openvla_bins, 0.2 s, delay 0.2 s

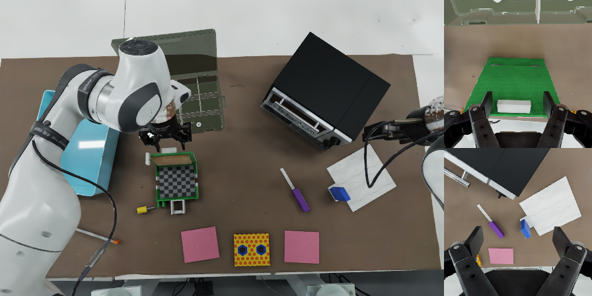R 389 -21 591, -4 16 99, 100 6 3, 87. L -154 0 736, 0 55 84, 99 -9 6, 71. Camera 877, 1 -14 -99

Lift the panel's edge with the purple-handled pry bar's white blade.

122 139 141 128 127 121 243 128 124 120 128 128 128 205
